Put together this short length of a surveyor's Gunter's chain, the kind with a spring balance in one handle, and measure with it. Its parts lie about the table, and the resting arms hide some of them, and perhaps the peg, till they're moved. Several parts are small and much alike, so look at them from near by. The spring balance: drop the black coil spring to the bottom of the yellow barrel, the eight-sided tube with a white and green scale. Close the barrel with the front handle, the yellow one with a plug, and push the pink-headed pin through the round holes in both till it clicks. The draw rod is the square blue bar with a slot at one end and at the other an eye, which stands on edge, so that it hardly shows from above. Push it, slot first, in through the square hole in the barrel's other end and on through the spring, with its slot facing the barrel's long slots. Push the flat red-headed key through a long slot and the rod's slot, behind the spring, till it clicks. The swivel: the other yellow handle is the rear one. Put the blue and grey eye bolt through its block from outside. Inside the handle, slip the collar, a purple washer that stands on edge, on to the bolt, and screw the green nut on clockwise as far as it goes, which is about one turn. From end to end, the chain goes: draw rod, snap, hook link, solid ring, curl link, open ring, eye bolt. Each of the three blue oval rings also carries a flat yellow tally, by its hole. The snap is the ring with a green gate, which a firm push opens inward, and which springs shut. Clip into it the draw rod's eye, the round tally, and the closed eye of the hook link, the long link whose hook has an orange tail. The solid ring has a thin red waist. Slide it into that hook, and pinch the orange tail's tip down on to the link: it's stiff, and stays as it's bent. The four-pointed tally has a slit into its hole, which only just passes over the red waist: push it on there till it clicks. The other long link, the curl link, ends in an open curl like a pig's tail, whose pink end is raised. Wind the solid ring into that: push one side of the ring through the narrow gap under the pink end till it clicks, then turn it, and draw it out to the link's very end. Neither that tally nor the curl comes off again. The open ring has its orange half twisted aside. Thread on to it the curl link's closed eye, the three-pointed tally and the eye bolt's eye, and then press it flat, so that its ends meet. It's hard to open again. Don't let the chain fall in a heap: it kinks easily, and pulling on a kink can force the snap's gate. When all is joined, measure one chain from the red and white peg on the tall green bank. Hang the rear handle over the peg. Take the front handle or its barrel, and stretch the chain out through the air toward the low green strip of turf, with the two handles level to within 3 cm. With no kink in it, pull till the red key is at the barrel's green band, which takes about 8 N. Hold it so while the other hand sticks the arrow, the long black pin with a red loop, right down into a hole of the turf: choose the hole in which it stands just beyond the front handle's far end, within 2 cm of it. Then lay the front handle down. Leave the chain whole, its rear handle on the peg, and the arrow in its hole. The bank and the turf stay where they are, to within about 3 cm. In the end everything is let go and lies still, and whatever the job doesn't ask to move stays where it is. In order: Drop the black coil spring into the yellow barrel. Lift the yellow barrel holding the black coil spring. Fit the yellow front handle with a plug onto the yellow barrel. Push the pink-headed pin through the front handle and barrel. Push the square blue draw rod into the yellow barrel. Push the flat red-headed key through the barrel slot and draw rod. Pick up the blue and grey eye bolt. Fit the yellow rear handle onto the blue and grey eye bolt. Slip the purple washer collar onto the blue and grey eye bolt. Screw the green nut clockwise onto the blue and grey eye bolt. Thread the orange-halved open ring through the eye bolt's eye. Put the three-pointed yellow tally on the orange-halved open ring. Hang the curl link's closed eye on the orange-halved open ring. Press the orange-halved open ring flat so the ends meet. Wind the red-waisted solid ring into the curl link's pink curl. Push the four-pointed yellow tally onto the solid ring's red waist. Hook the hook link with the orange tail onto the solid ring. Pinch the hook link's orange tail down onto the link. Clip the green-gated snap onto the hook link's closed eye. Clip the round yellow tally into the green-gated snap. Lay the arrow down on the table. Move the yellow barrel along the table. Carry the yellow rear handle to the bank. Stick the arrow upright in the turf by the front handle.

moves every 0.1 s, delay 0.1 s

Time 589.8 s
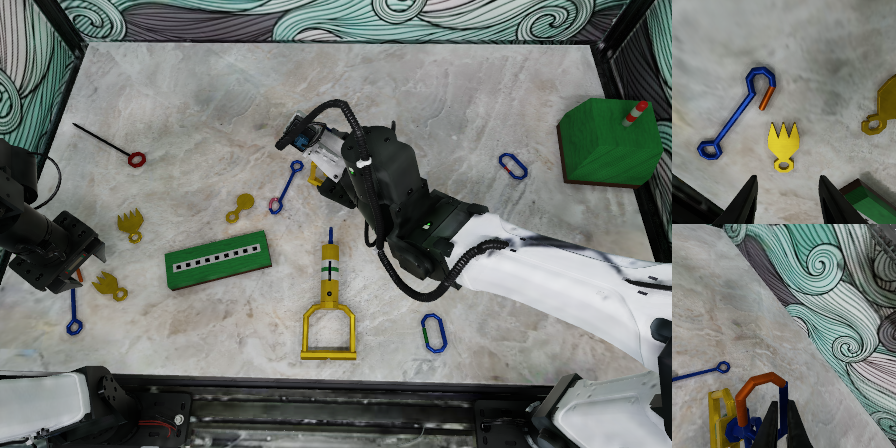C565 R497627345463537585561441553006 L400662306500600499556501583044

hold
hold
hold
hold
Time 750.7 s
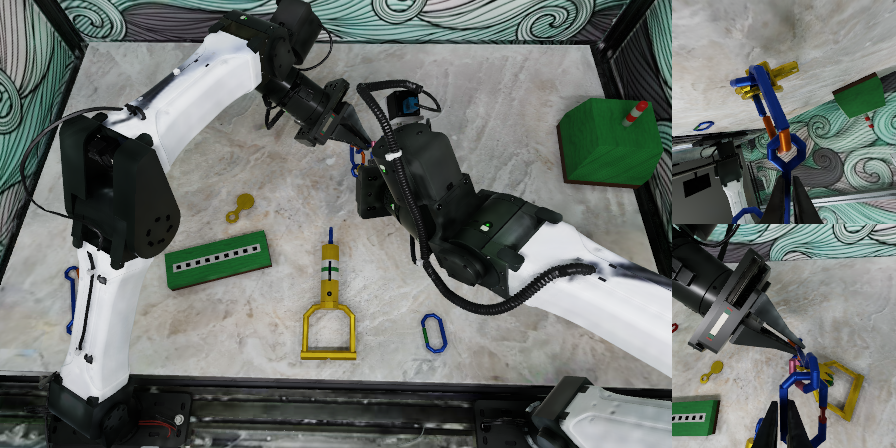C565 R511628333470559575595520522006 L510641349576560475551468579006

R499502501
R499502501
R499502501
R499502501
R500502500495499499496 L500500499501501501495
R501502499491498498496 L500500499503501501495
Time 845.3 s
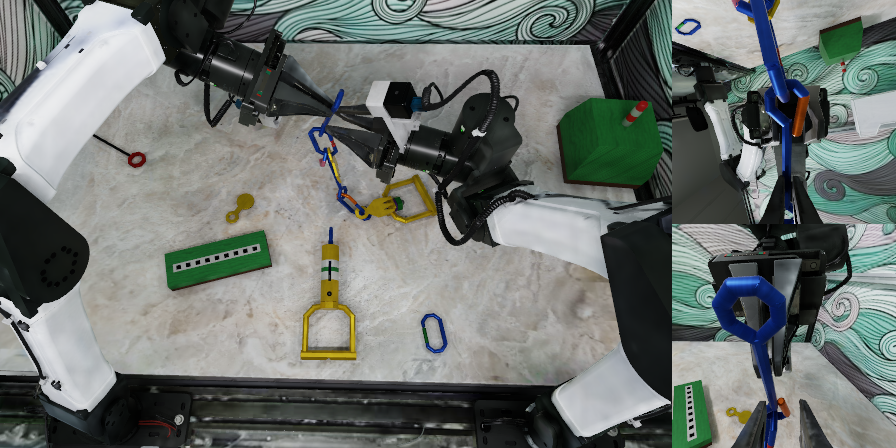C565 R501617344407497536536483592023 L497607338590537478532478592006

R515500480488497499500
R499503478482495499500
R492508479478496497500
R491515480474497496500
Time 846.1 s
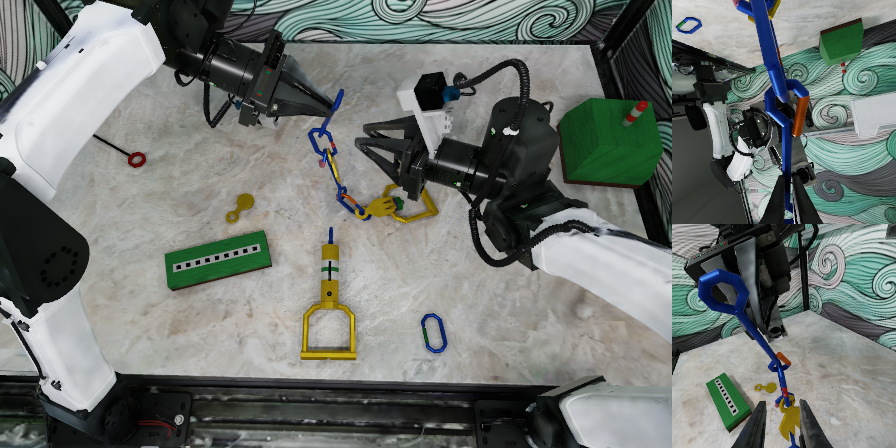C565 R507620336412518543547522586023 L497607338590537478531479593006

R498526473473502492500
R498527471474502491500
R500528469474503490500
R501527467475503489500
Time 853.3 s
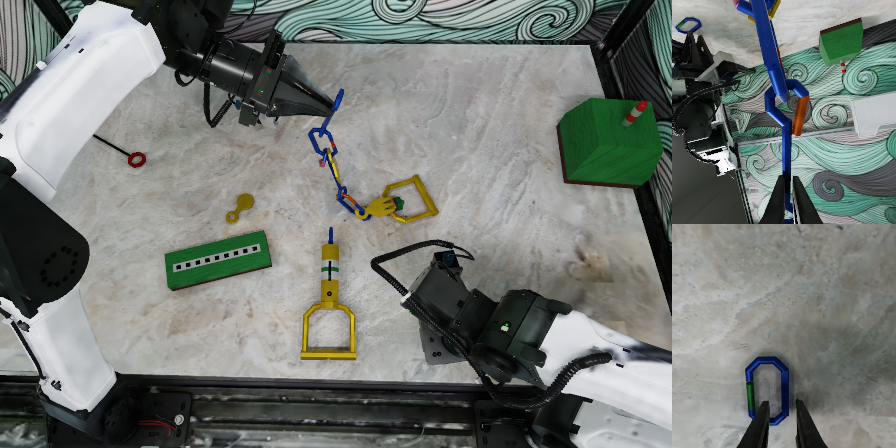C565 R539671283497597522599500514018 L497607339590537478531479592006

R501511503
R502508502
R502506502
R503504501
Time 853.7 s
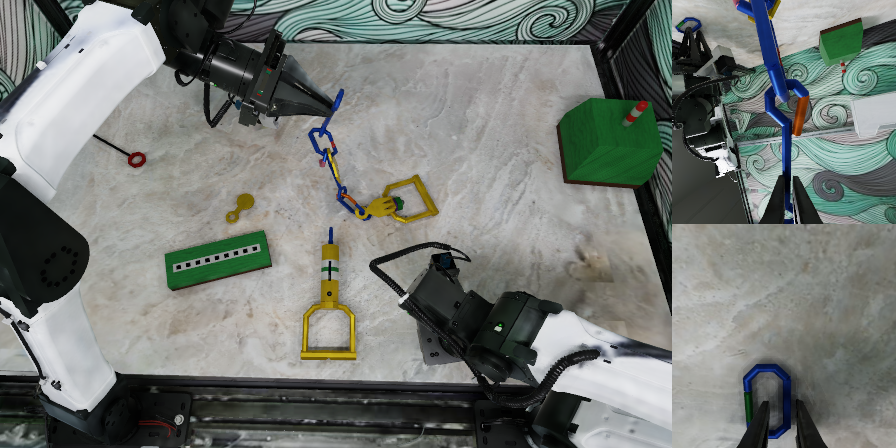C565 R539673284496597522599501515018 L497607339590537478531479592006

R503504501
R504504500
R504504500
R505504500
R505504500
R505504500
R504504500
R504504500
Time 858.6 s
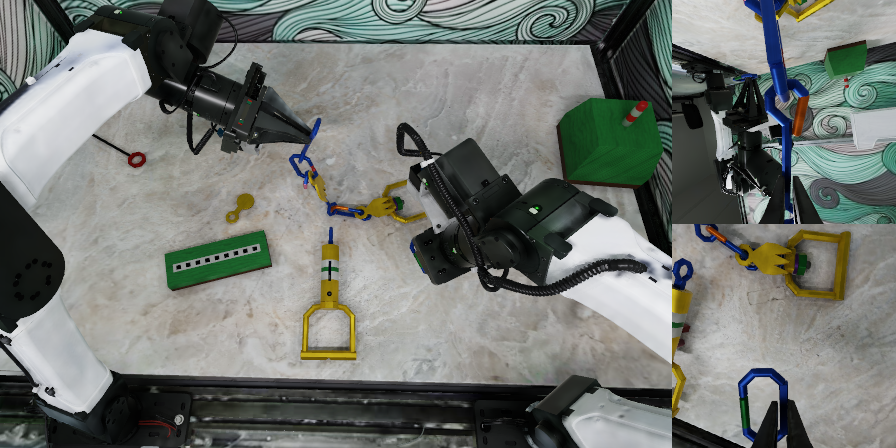C565 R533644310485595527589501546006 L489617334590539479529485594006

R483463528507480501496 L490492492503500496495
R484464527507481501496 L491491493503500496495
R482464527508481501496 L492492492502500496495
R481463527508481501496 L493492492502500496495
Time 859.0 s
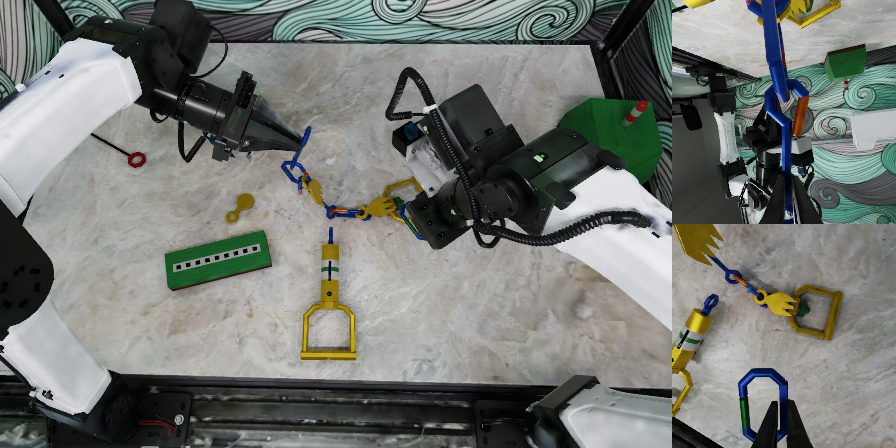C565 R529635320480593530580498560006 L486619333590539480528484595006

R482465525508482501496 L493491492502500495495
R480464526509482502496 L495489494502500495495
R479464526510481501496 L496488495502500495495
R480468522509483501496 L497488495502501496495
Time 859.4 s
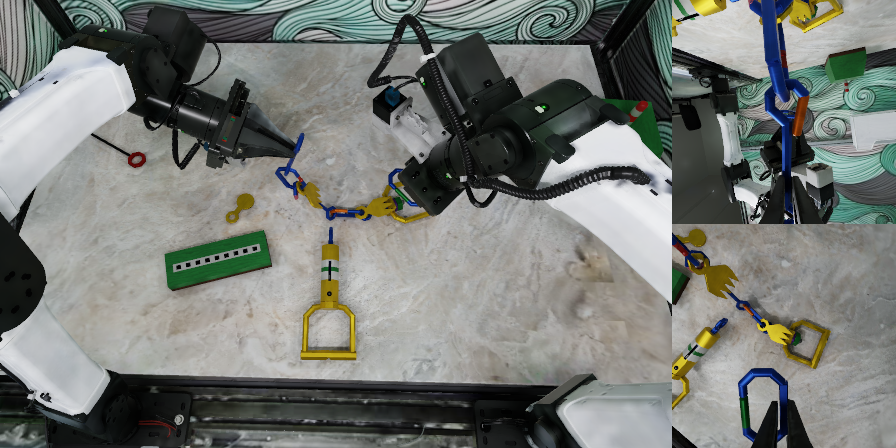C565 R523625330474590534567491574006 L484620332590539480527484595006

R477467522510482501496 L498487495502501496495
R475466521511481500496 L499487495501501496495
R478469518510483500496 L499487496501500496495
R476468519511482500496 L499487496501500496495
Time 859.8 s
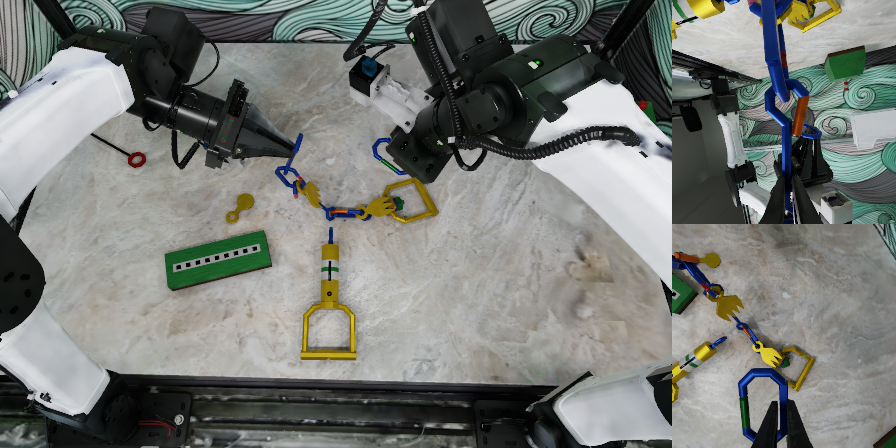C565 R518618337470587538556484581006 L484620332590538480528483594006

R475468519512481500496 L499487496501500496495
R478473515510484500496 L499487496500500496495
R475471515512483500496 L499487496500500496495
R472468515513482499496 L499487496500500496495
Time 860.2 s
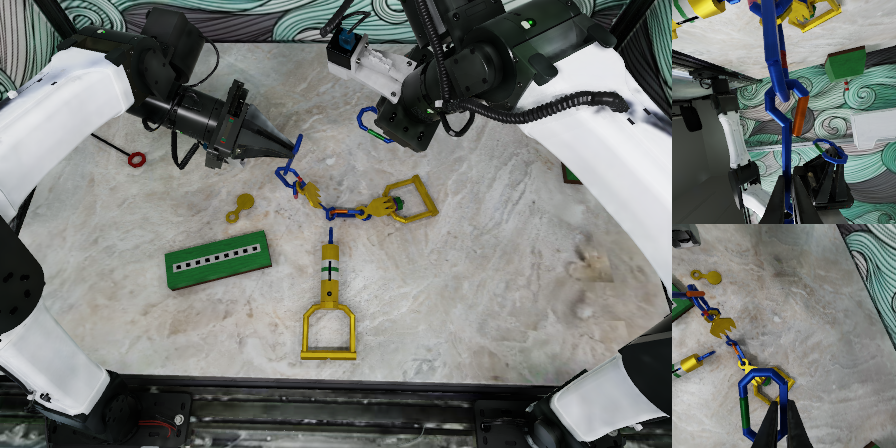C565 R513612344466584542542473587006 L484620332590538480528483595006

R475472511511485500496 L499487496500500496495
R471476503508489501496 L499487496500500496495
R471482493504493501496 L499487496500500496495
R468481492503495501496 L499488496500500497495
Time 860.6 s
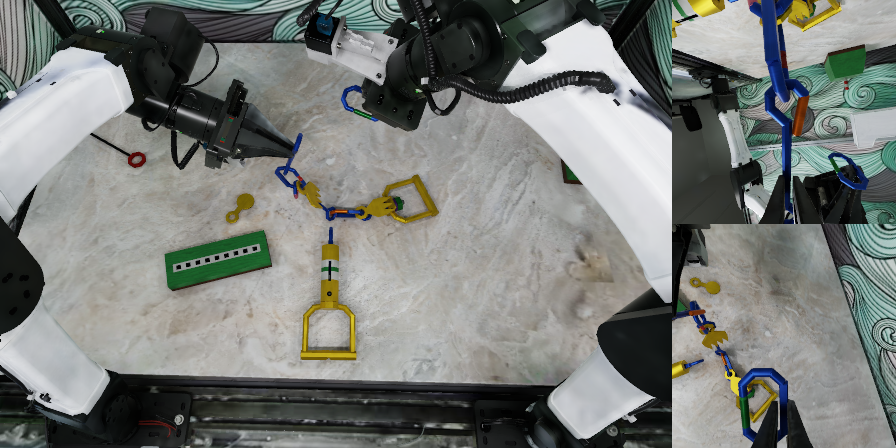C565 R506607346463582544533467589006 L484619332591537481527482594006

R475484494502497501496 L500492497
R482486496 L500496498
R486488496
R485488496
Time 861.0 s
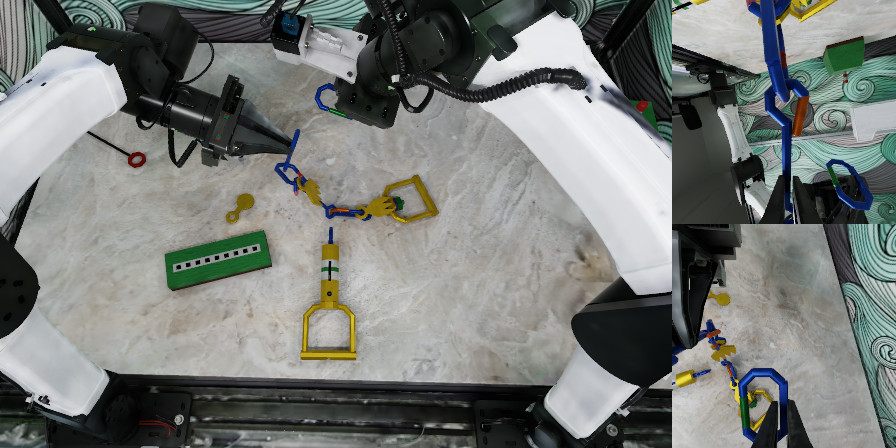C565 R500605345462582543529466589006 L484617331591536481527481594006

R485489495501502502496
R488490496501502503496
R489490497501502503496
R489489498501501503496
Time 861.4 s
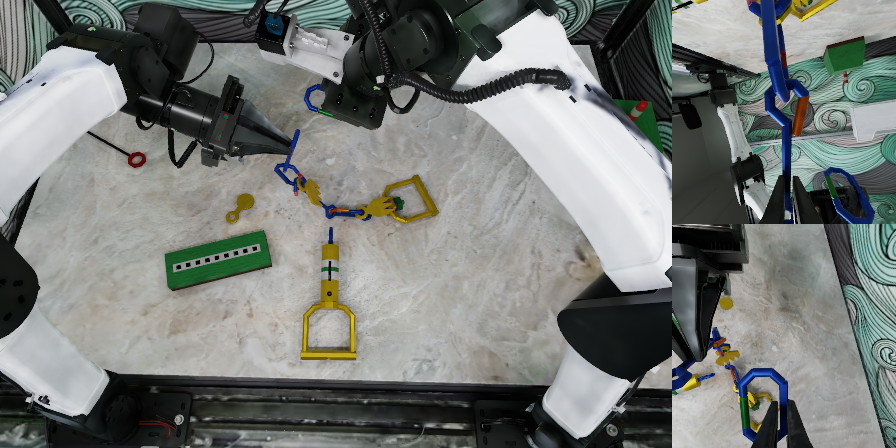C565 R497604344463582543529466589006 L484617331591536481527481594006

R486488498501501503496
R487488497501501503496
R490490497
R493491497
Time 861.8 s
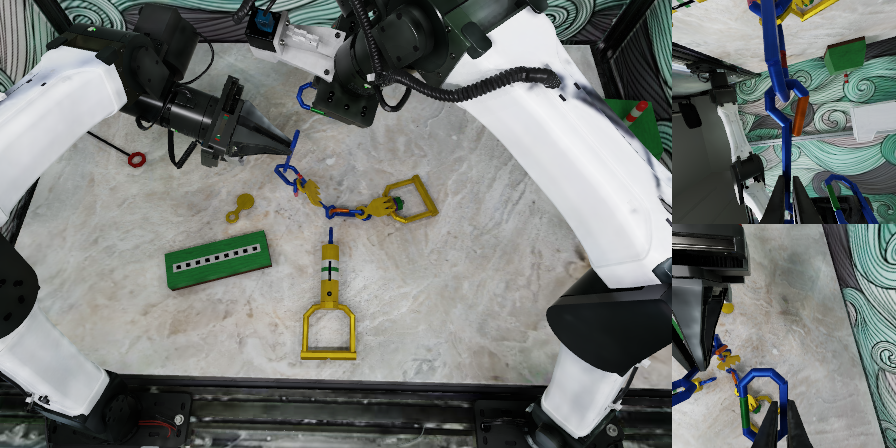C565 R495603344462582543529466589006 L484617331591536481527481594006

R495491499
R494491499502501503496
R494491499502501503496
R494491499502501503496
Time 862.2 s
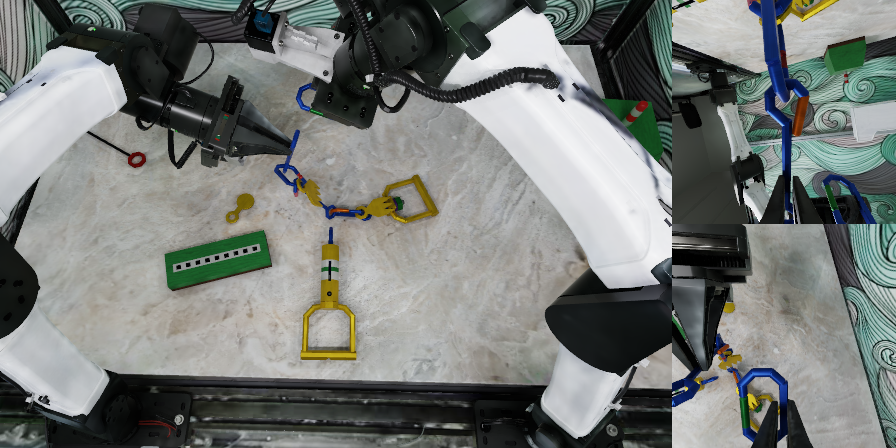C565 R495603344463582543530466589006 L484617331591536481527481594006

R494491499502500503496
R493491499502500503496
R493491499501500503496
R493491499502500503496
R493491499502500503496
R493491499502500503496
R493491499502500503496
R493492496501500503496 L503499502
R492493494500500502496 L505497503
R492494494 L505497503
R492494494 L506497504
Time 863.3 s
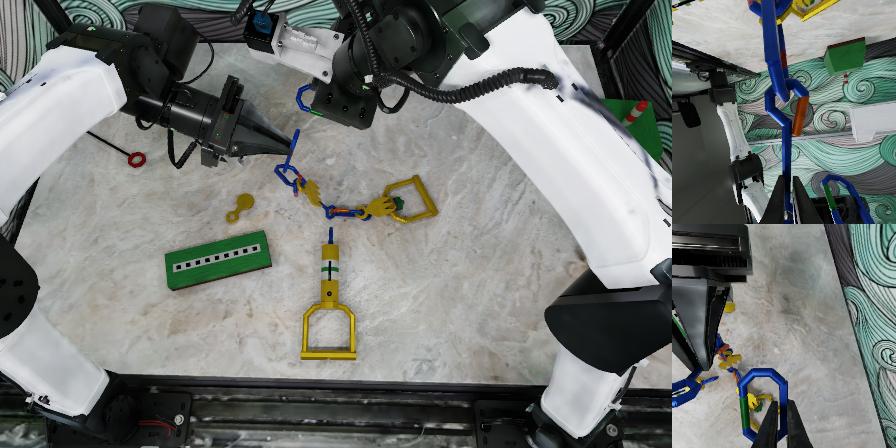C565 R495603343463583543529467590006 L484616331592536481527482595006

R493494495 L506497506
R494494496 L507498508
R494494496 L507499510
R495494497 L506504508
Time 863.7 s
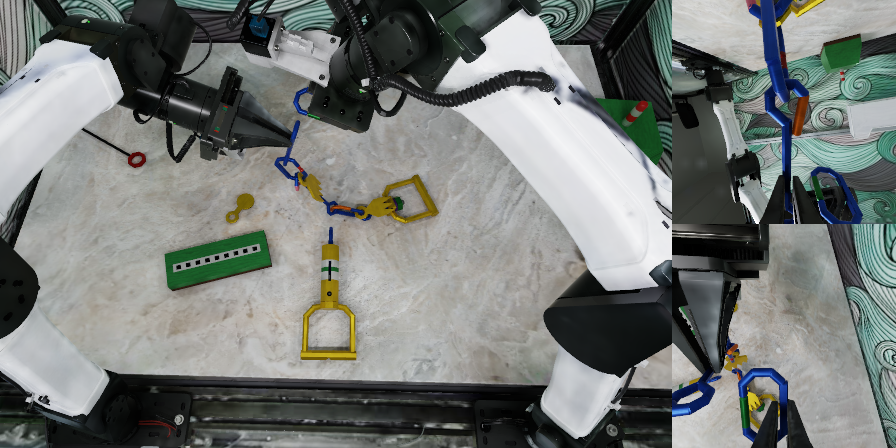C565 R494604343463583542529467590006 L484613333592535483526480595006

R495493497 L506508506
R495493497 L505511503
R495493497 L505510503
R495493497 L505509502
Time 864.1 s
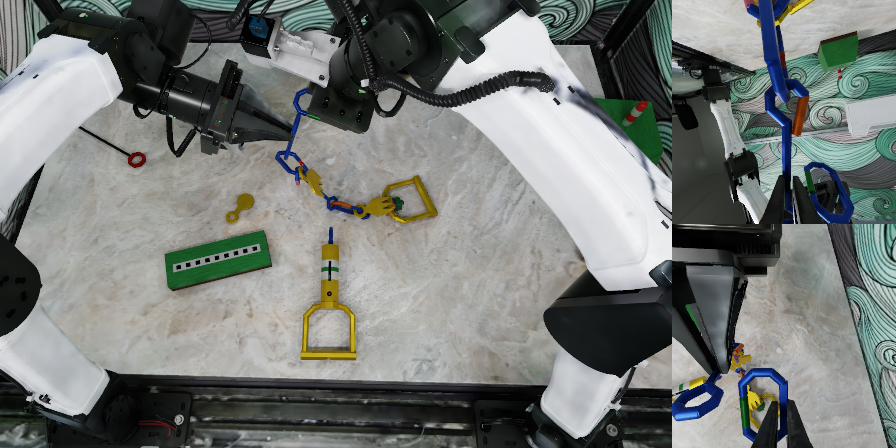C565 R494604343463583542529467590006 L484612334592535483525480595006

R495493497 L505509502
R495493498 L505509502
R497494499 L505510502
R498494500 L505510502
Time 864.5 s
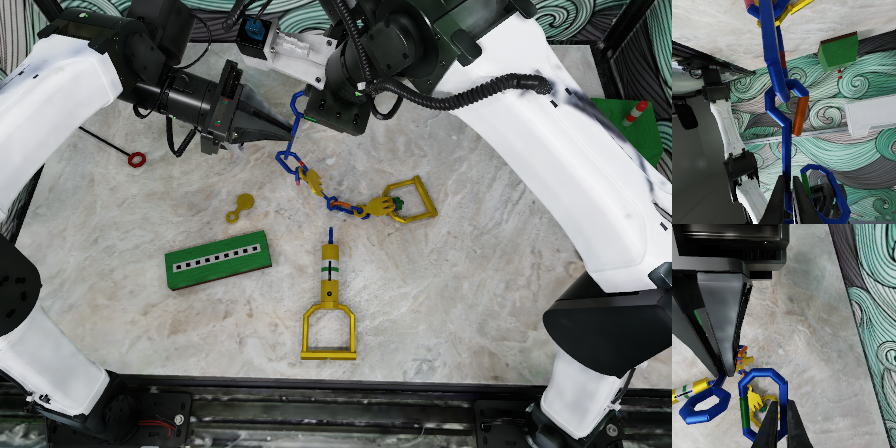C565 R493604342463583542530468590006 L485613334592535482526480595006

R499493501 L504508502
R499494501 L504507502
R499494501 L504506502
R499494501 L504506502
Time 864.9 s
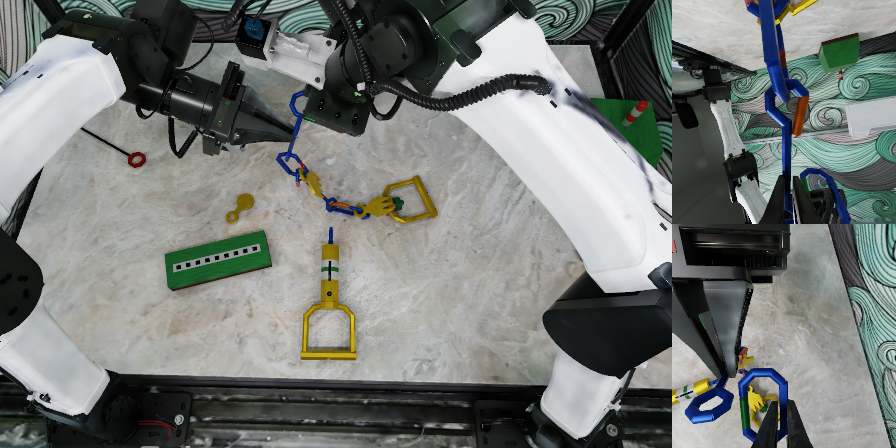C565 R493604342463583542530468590006 L485613334592535482526481595006

R499493501 L504506502
R499493501 L504506502
R499494501 L504506502
R499494501 L503506502
R499494501 L503506502
R499494501 L501504502
R499494501 L501502501
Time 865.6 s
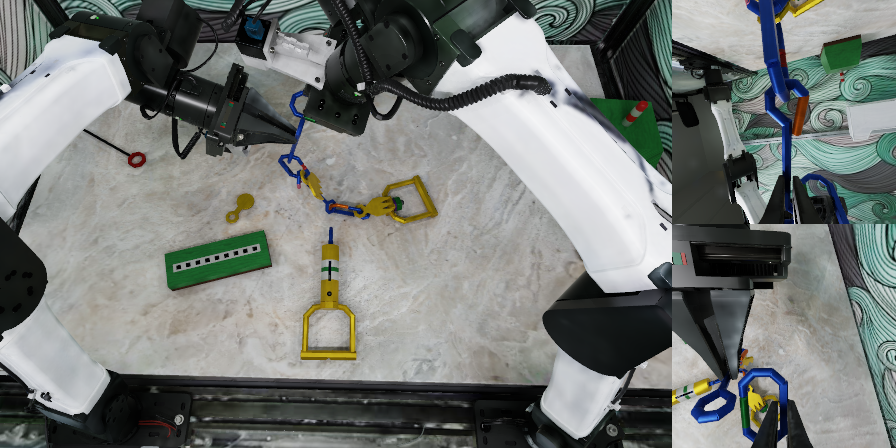C565 R493604342463583542530468590006 L485614334592535481526482595006

R499494501 L501502501
R500494500 L501501501
R500495500 L501501501
R500495500 L501501501
R500495500 L501502501
R500495500 L501501501
R500495500 L501502501
R500495500 L501502501
R500495500 L500501501
R500495500 L500502501
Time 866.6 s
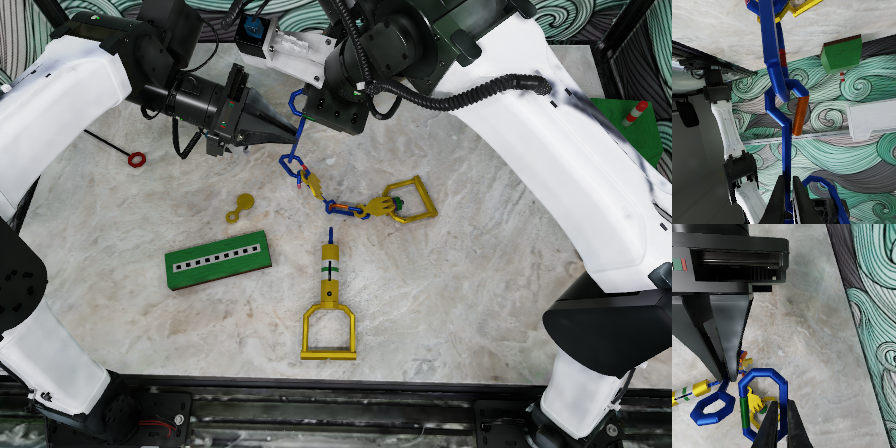C565 R493603342462582543530467589006 L486614334592535481526482595006

R500497500 L500502501
R500498499 L500502501
L500502501
L500502501
L501502503
L502502506
L502501507
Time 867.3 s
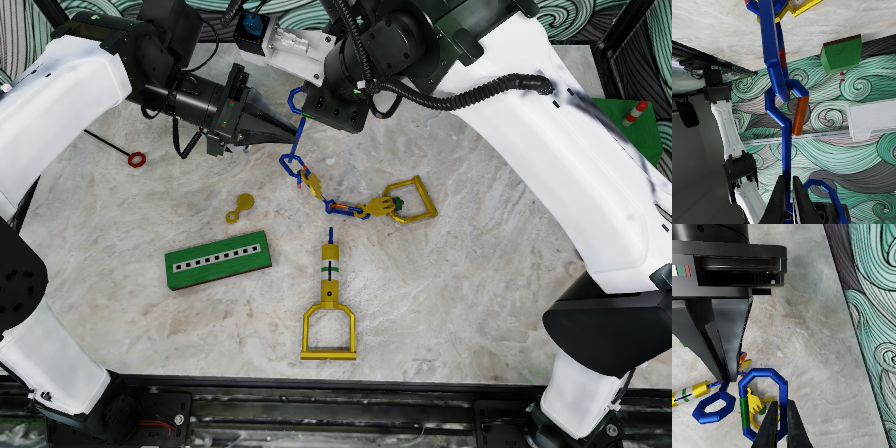C565 R492602342462582543530467589006 L486614334592535481526482595006

L502500507501500501495
L502499507502500501495
R500500497 L501499507
R500500496 L501499508503501501495
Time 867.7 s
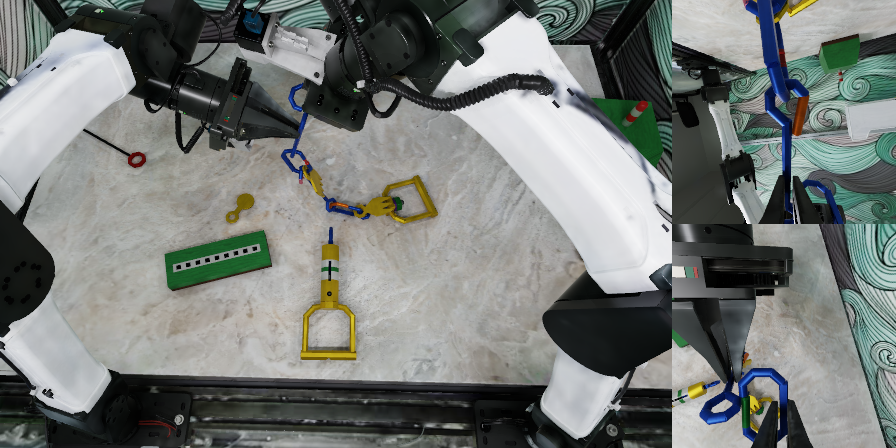C565 R493602343463581545531465588006 L487614336592535481527482595006

R500501496 L501499508503501501495
R500502497 L501499509504501501495
R500502496 L501499508504500501495
R500503496497499499496 L501499508504500501495
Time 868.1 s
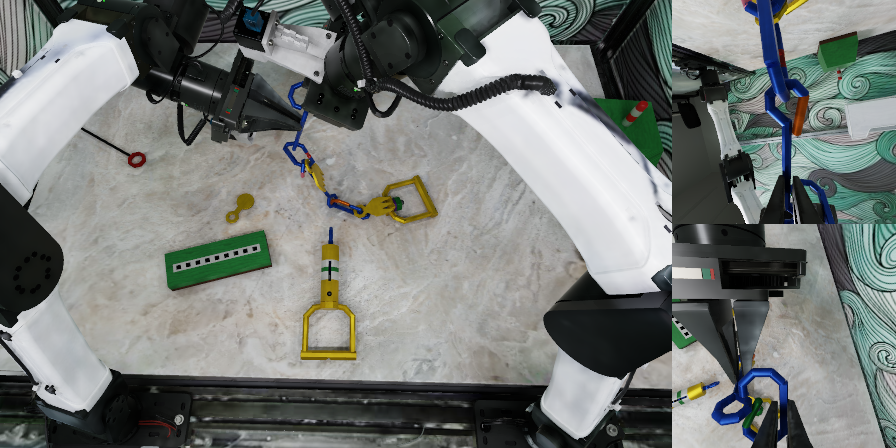C565 R493601343462581546531465588006 L487613338592535481527480594006

R500503496497499499496 L501499509504500501495
R500503496497499499496 L500499510504500501495
R500507496497499499496 L498502511503500501495
R499509496496499499496 L498504509
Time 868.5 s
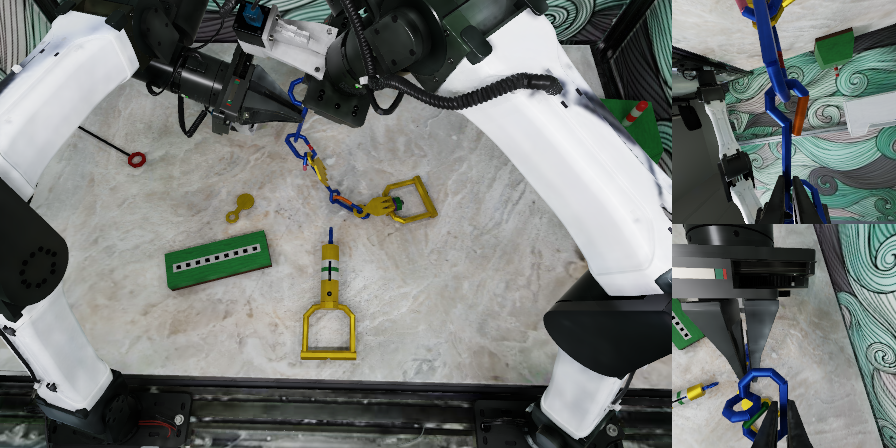C565 R493600343462580546532464588006 L488611340592535481528478593006

R499510496496499499496 L497504507
R498509496496498499496 L498504505
R498509495496498499496 L498504504
R498509495496498499496 L498504504
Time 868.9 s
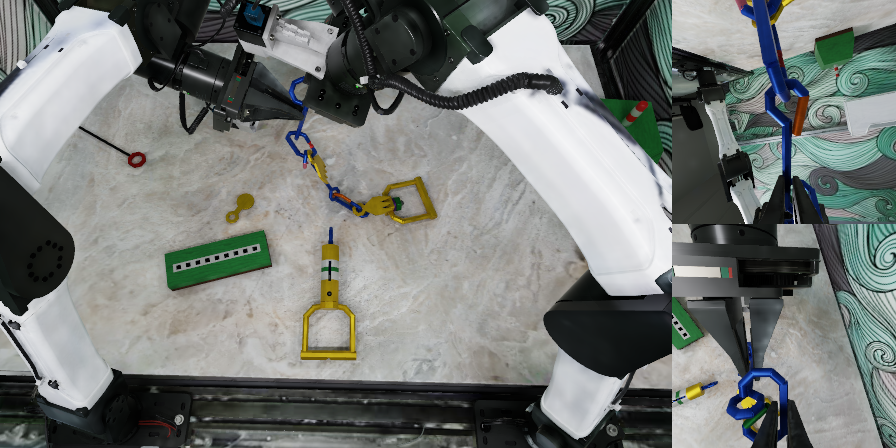C565 R493600343462580547532464588006 L488611340592535481528478593006

R498509495496498499496 L498504504
R498509496496498499496 L498504504
R498509495496498499496 L498504504
R498509496496498499496 L498504504
R498509496496498499496 L498504504
R498508496496498499496 L499504504
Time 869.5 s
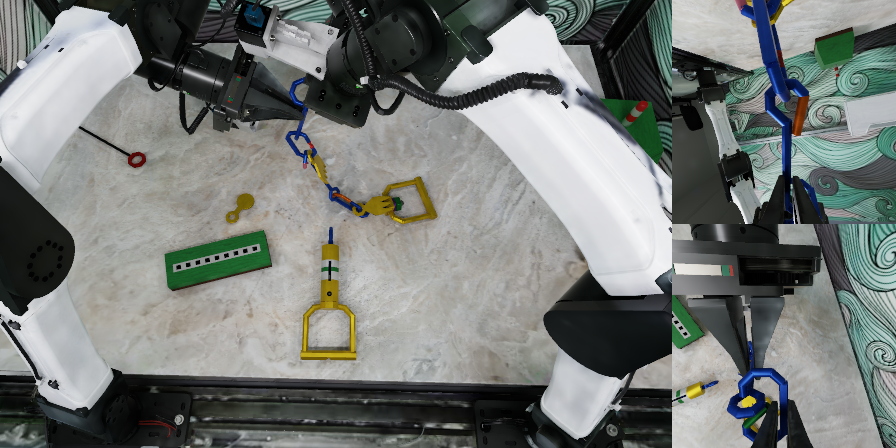C565 R494600343463581546532464588006 L488611340592535481528478593006

R497508497497498500496 L499504503
R496506498498498500496 L499503503
R496506498498498500496 L499503503
R496507498498498500496 L499503503
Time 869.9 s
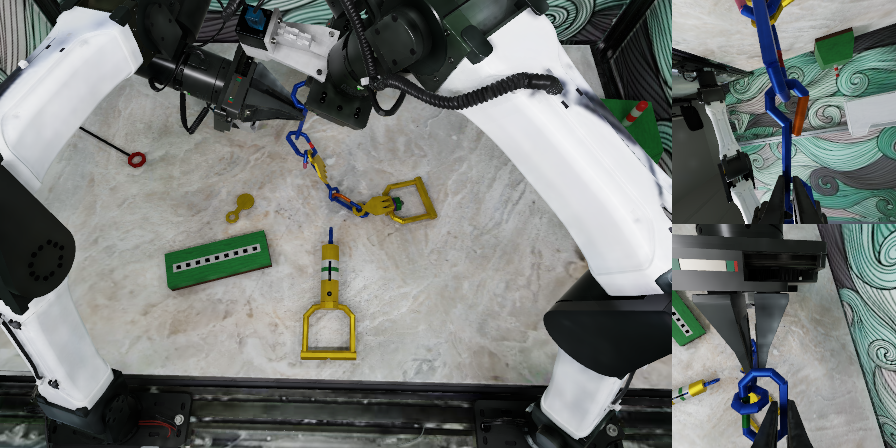C565 R494600342463581546532465588006 L488611341591535481529477593006

R496506498498498500496 L499503503
R496506498498498500496 L499503503
R496507498498498500496 L499503503
R496507498498498500496 L499503503
R496507498498498500496 L499502502
R497507498497498500496 L499501502
R497507498497498500496
R497507498497498500496
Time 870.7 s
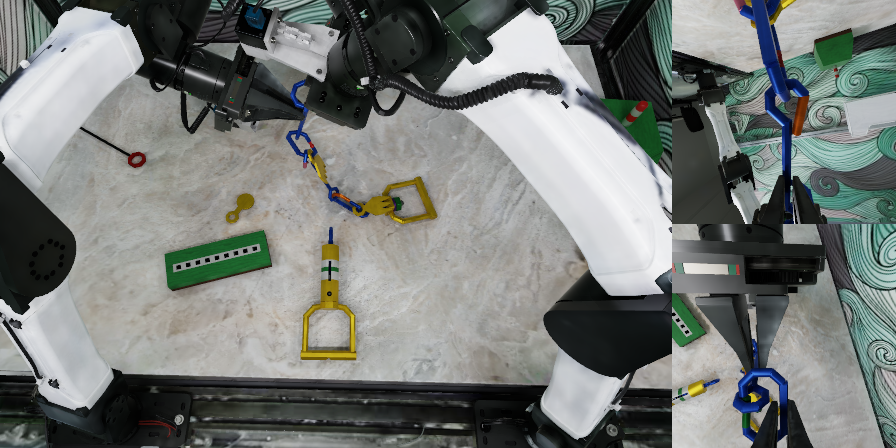C565 R494600342463581546532465588006 L488612341591536481529477593006

R497507498497498500496
R497507498497498500496
R497507498
R498506499
R498506500
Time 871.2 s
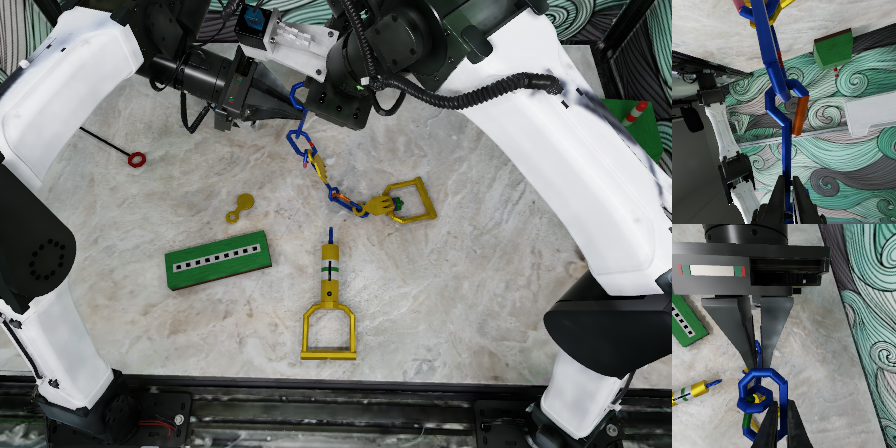C565 R493600342462581544531466589006 L488611341591536481529477593006

R499506500
R499506500 L499502500
R499506500 L499502500
R499506500 L499502500
R499506501
R499506501 L499502500
R499506501 L499502500
R499505500
R499505501
R499505500
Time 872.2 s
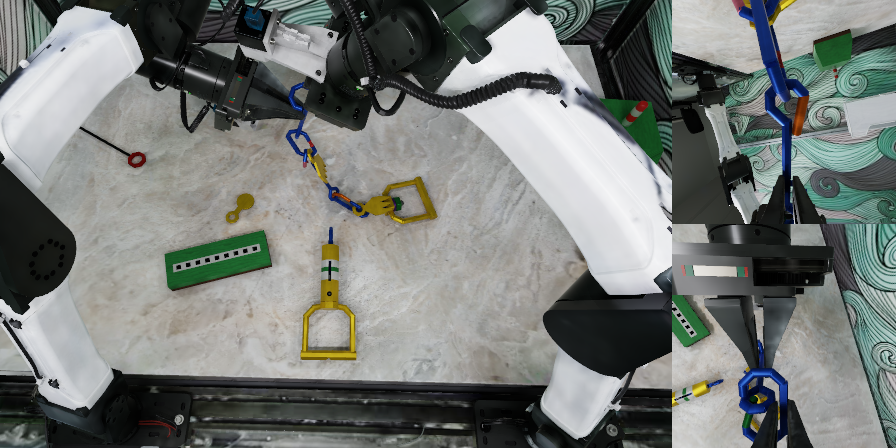C565 R493601342462581544531466589006 L488612341591537481529476593006

R499504500
R499504500
R499504500
R499503500
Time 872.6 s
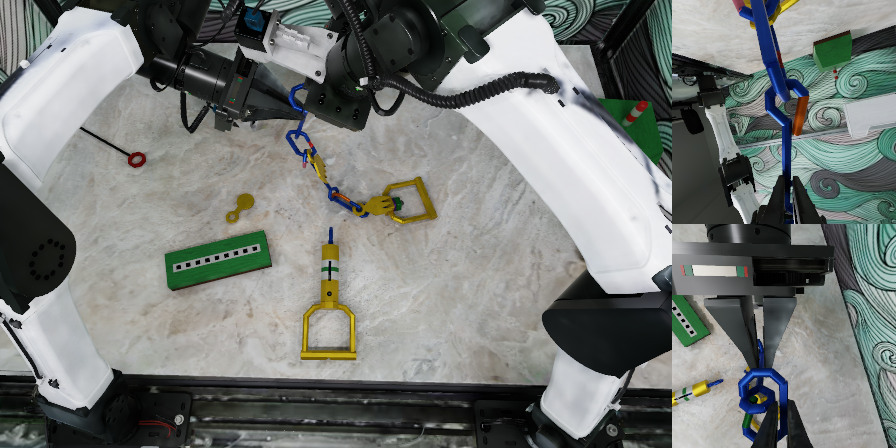C565 R493601342462582544531467589006 L488612341591537481529476593006

R499503500
R499502500
R499502500
R499502500 L501500497498500500495
R499502500 L503501494496501500495
L504502492495501500495
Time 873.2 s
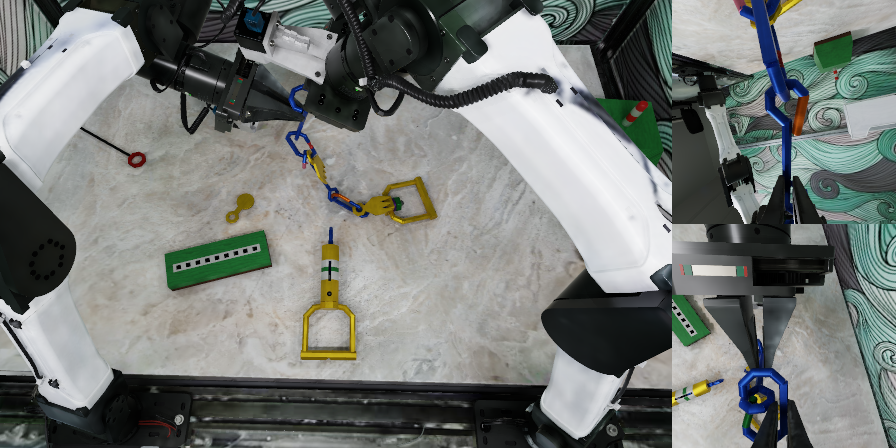C565 R493602342462582543531467589006 L488613341591537481529477593006

L504502490495500500495
L506503489495500500495
L508502489
R499496501 L510500492
